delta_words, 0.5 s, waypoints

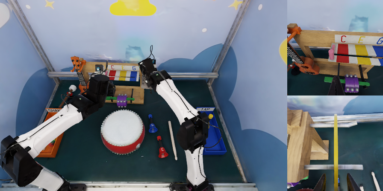R 50 641 620, 4 74 67, 100 0 -6, 34. L -187 577 560, -6 37 93, 100 2 5, 0. Camera 893, 1 77 64, 100 -1 0

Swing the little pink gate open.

R right 1 up 6 near 13 tipnear 1 L right 9 down 8 away 45 tipaway 2 ccw 3 tipright 1
